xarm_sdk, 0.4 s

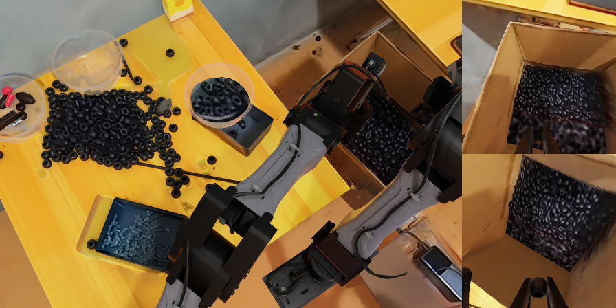R 128 -527 58, 36 12 -93, -80 -47 -37, 17. L 224 -433 59, 21 -72 -67, -96 -29 1, 12. Camera 15 -12 810, 30 -19 -93, -54 -84 0
right.set_servo_cartesian([128.4, -527.1, 58.4, -158.1, -3.8, -61.4])
right.set_gripper_position(159)
left.set_servo_cartesian([224.3, -433.0, 59.2, 179.1, -48.2, -72.6])
left.set_gripper_position(108)

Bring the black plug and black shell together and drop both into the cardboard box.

right.set_servo_cartesian([122.4, -528.5, 48.9, -160.7, -3.3, -62.6])
right.set_gripper_position(129)
left.set_servo_cartesian([231.3, -436.0, 64.0, 180.3, -49.7, -70.6])
left.set_gripper_position(76)
